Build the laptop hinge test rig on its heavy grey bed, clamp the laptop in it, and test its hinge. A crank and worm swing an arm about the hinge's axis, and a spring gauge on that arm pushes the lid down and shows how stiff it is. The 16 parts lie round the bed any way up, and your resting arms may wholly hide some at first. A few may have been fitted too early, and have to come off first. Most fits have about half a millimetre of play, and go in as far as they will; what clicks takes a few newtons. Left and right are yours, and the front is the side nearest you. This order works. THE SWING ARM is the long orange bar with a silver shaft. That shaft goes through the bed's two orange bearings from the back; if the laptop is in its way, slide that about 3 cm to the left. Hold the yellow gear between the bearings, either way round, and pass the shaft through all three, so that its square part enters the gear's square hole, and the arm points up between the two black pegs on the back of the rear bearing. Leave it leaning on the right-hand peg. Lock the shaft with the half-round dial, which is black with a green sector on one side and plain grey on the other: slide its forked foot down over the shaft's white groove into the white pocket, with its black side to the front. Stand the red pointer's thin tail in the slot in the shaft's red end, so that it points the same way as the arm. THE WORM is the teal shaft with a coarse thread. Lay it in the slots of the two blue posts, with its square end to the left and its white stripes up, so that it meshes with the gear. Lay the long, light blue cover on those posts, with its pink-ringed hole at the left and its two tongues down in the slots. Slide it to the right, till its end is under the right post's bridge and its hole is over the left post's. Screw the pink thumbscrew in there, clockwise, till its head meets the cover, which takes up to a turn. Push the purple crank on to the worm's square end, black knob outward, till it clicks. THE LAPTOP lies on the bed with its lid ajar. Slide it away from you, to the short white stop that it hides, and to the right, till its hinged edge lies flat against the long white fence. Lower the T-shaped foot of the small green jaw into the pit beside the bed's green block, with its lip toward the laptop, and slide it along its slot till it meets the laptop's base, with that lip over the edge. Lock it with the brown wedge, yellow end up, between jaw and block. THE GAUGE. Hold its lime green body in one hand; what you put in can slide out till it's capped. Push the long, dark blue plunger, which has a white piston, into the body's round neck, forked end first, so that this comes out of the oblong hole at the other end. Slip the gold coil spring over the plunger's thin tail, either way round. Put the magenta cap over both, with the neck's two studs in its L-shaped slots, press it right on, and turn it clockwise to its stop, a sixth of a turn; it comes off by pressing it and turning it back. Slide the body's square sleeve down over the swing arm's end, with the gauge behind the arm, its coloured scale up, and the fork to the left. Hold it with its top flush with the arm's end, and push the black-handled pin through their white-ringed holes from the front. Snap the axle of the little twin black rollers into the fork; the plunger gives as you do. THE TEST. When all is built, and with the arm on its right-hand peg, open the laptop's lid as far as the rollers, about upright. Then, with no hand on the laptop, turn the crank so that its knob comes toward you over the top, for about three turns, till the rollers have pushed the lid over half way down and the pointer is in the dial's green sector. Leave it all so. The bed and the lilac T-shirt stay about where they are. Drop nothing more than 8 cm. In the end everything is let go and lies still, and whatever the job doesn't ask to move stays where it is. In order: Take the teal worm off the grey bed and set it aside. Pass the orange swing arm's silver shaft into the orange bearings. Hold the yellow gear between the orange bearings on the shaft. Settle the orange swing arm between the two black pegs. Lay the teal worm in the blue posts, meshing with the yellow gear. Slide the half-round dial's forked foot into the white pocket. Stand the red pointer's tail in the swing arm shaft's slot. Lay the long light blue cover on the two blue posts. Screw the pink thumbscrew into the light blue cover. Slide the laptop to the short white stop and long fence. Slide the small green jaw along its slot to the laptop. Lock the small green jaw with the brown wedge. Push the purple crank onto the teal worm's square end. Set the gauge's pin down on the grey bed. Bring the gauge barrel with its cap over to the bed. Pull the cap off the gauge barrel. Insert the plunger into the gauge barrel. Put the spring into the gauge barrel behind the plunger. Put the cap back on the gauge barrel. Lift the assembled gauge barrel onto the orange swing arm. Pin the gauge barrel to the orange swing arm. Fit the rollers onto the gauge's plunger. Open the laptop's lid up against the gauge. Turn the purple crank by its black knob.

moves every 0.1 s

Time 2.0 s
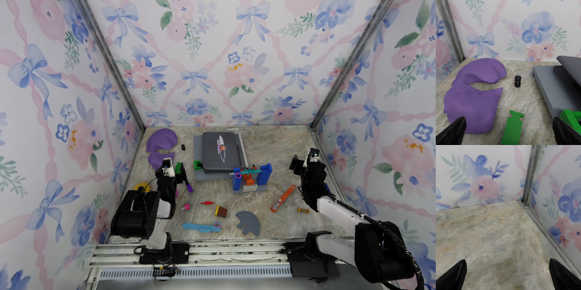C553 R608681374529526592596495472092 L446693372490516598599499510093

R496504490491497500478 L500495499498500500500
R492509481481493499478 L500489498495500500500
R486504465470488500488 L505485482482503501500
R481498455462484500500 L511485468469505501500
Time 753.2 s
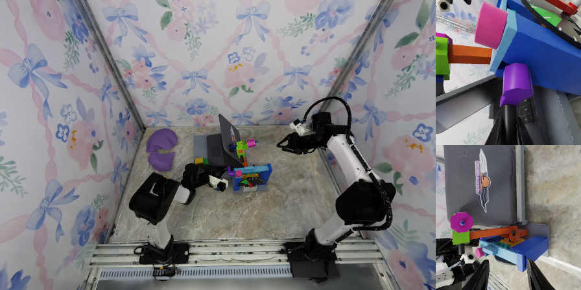C553 R573664377434568532573568506043 L511693365584518552505592461016

L513449487509510494490
L515456479507512495490
L515468470503512496490
L516479464500513497490
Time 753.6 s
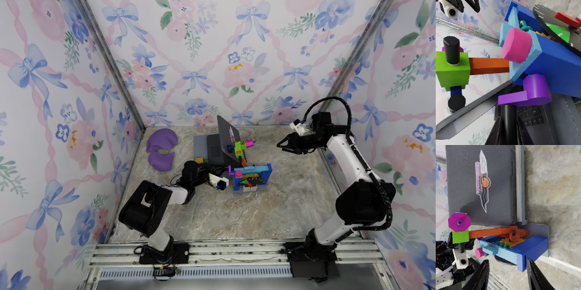C553 R573664377434568532573568506043 L511686363584519551504592460016

L515493458496513498490
L513507453493512500490
L511521452489511501490
L508534452486510503490
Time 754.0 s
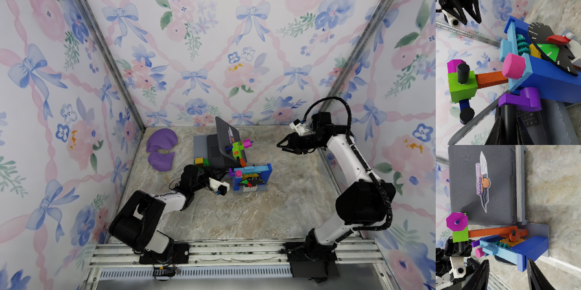C553 R573664377434568532573568506043 L512685356584519551503592460016

L505545458484507505490
L502553463483505506490
L499556473485502507490
L496552484488499506490
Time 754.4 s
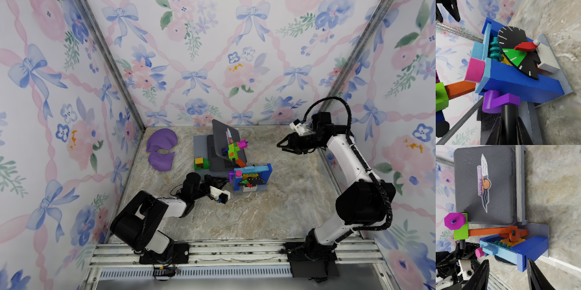C553 R573664377434568532573568506043 L512695350583527550500588452015

L494536495495498503490
L491533500497497502490
L491528509500496501490
L490521516502495500490
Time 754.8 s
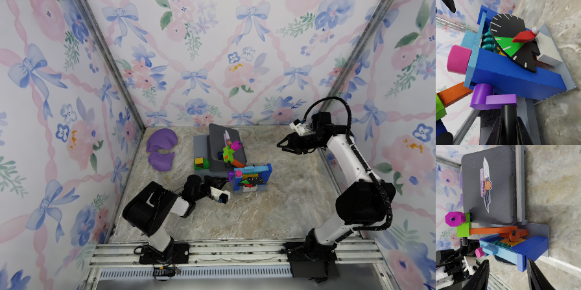C553 R573664377434568532573568506043 L512699353581524553503589455015

L490511522504496498490
L492501527507496497490
L493489529509498496490
L495479531511498495490
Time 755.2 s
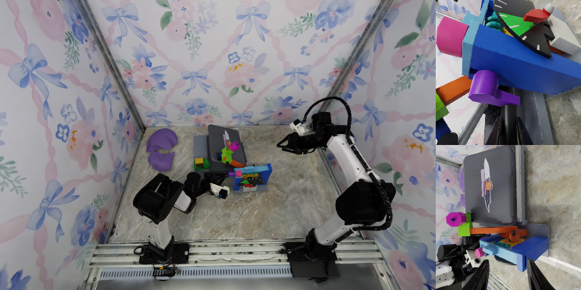C553 R573664377434568532573568506043 L511699360580520556506592460015

L497470527512501494490
L500463524513503494490
L501470516511503495490
L500478510509502496490
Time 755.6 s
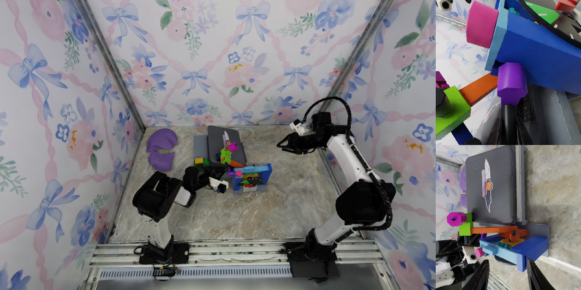C553 R573664377434568532573568506043 L511695365582515555507593465016

L499480510508499496490
L499480510508499496490
L499480510508499496490
L499480510508498496490
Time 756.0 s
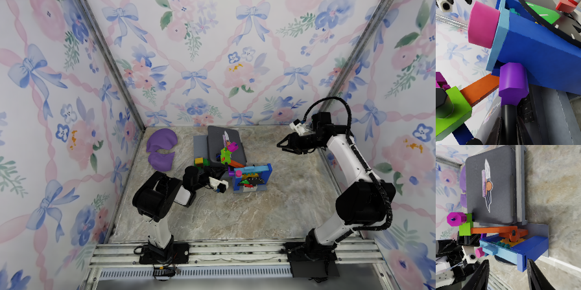C553 R573664377434568532573568506043 L511694365583514554507593465016

L500481508508499496490
L499482508508498496490
L498482509508498497490
L500482508507498497490
L500486506504500498490
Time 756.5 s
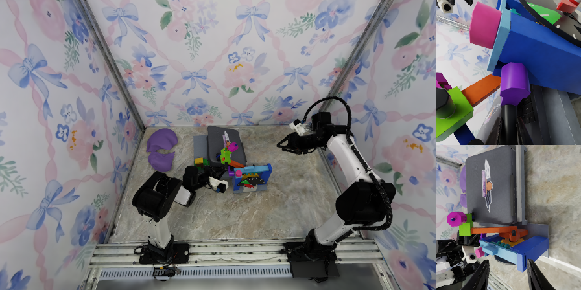C553 R573664377434568532573568506043 L511694365583514554507593465016

L500490504502500498490
L501492503500501499490
L500495502498501500490
L500497501496502501490
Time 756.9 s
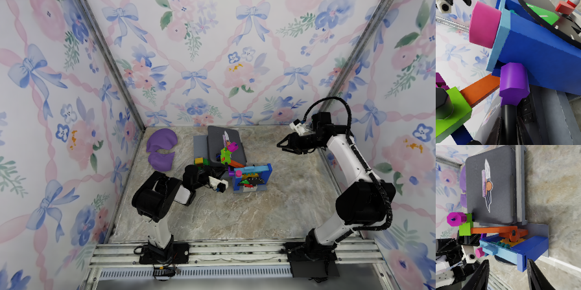C553 R573664377434568532573568506043 L511694365584516552506593463016

L500500500495501501490
L500501499496501501490
hold
hold
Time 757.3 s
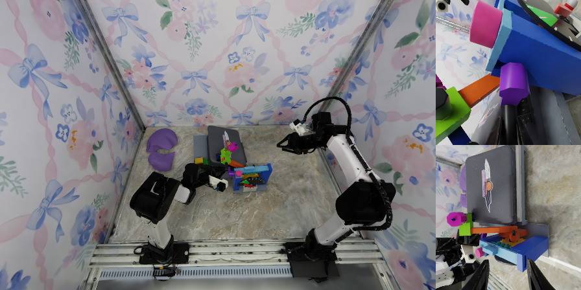C553 R573664377434568532573568506043 L511695365584518550504591460016

hold
hold
L499499500499500500520
L499499500499500500520
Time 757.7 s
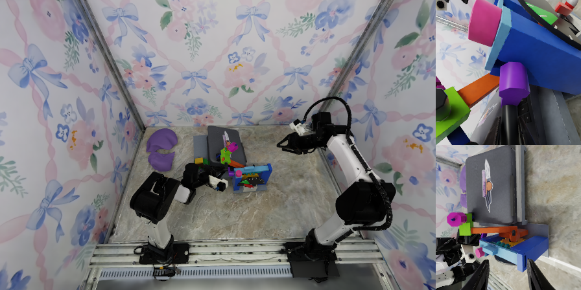C553 R573664377434568532573568506043 L511695366584519551504591459026

L498499500499499500516
L499498498
L500497498
L500496498
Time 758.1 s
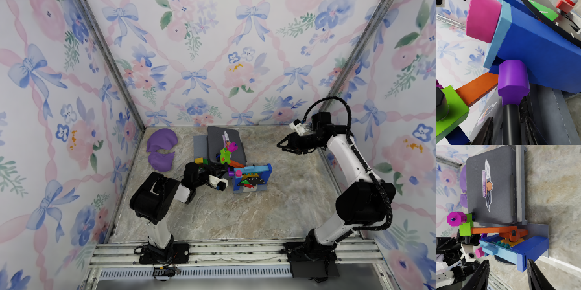C553 R573664377434568532573568506043 L511695366584520551504591458034

L500497498
L500498498
L500500498
L500501498
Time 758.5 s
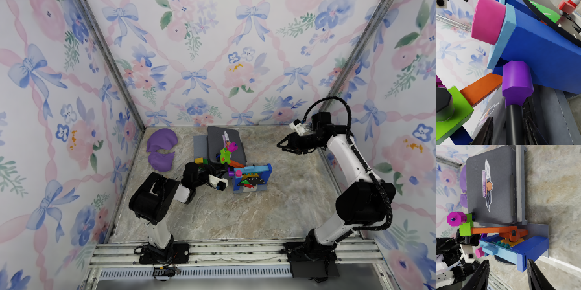C553 R573664377434568532573568506043 L511695366584519551504591459034

L500501498
hold
hold
hold
L496498497
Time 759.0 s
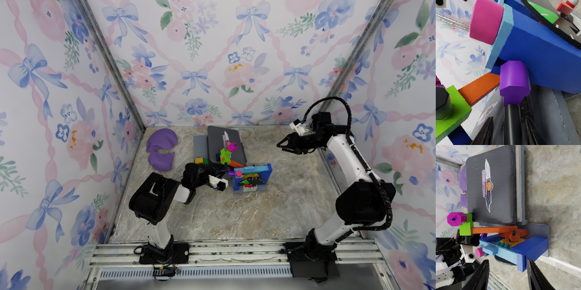C553 R573664377434568532573568506043 L511695365584520551504591458034

L492497495
L487496491
L482494490
L486496492
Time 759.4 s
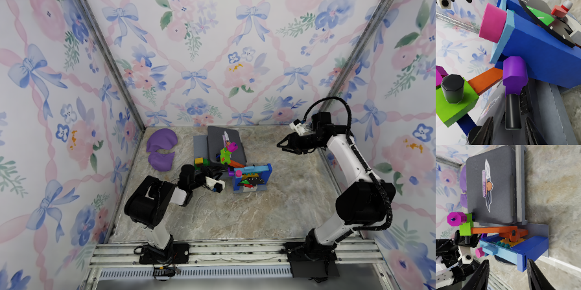C553 R573664377434568532573568506043 L507693363583519552506591459034

L488498491
L489500491
L488502490
L491502492
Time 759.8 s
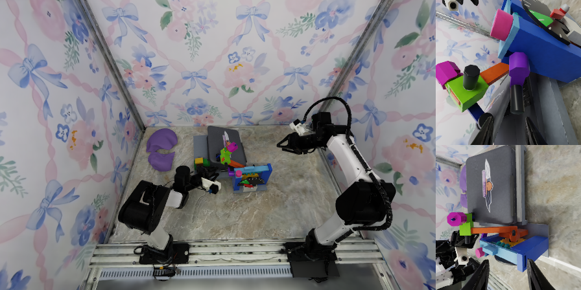C553 R573664377434568532573568506043 L503691361583517553507591460034

L493504492499503502500
L493505493499502502500
L492506493499502502500
L493505493499502502500
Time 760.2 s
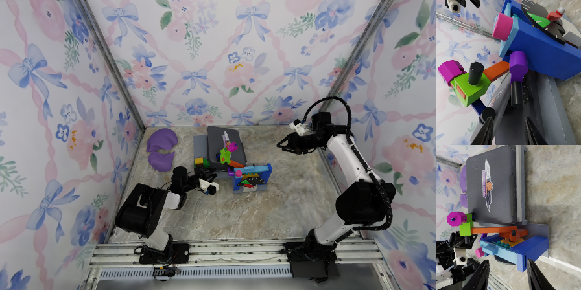C553 R573664377434568532573568506043 L500691359584517552507591460034

L494505494499502502500
L494505494499502502500
L496506495498502502500
L498507496498501502500
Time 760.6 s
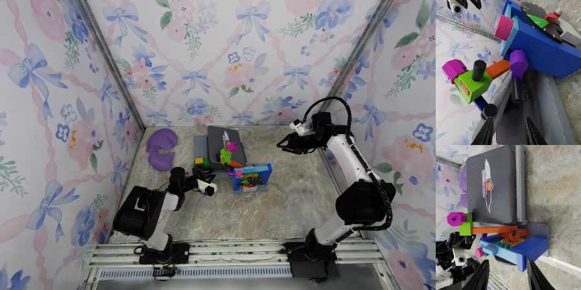C553 R573664377434568532573568506043 L499690358584516552507592460034

L499507497498501502500
L499507497498501502500
L500506498
L500506498
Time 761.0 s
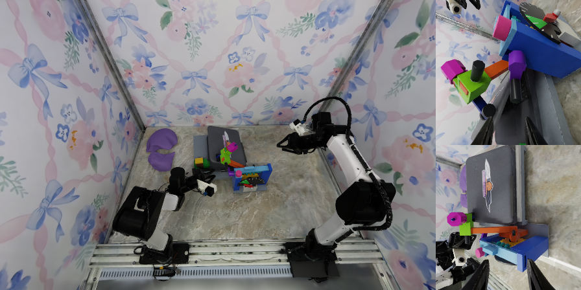C553 R573664377434568532573568506043 L499691358584517551506591460034

L499505498
L500504499
hold
hold
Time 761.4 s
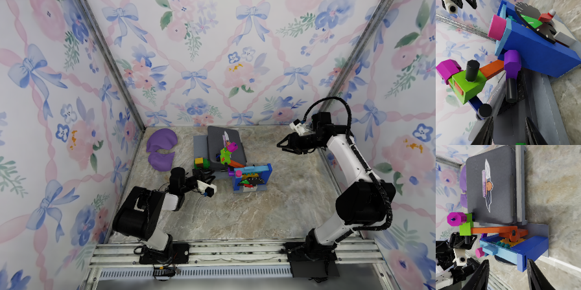C553 R573664377434568532573568506043 L499692358584519551505591459034

hold
hold
hold
hold
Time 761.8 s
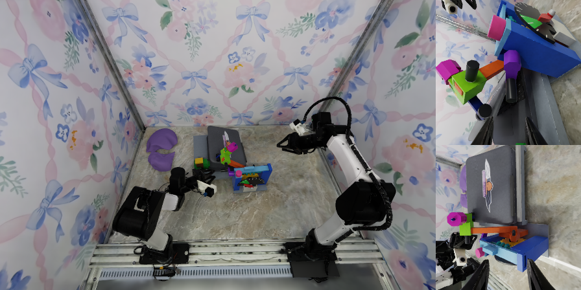C553 R573664377434568532573568506043 L499692357584519551505591459034

hold
hold
hold
hold
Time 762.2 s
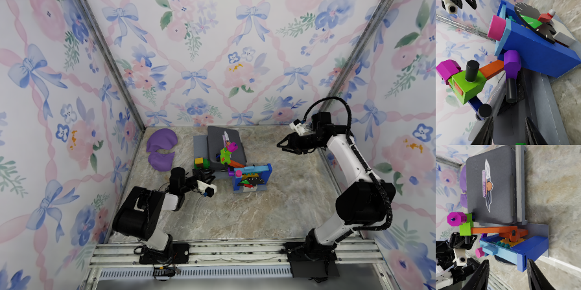C553 R573664377434568532573568506043 L499692357584519551505591459034

hold
hold
hold
hold
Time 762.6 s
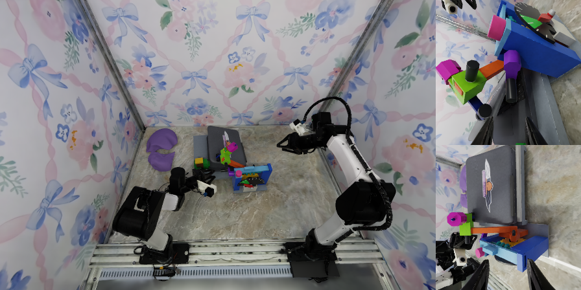C553 R573664377434568532573568506043 L499692357584519551505591459034

done
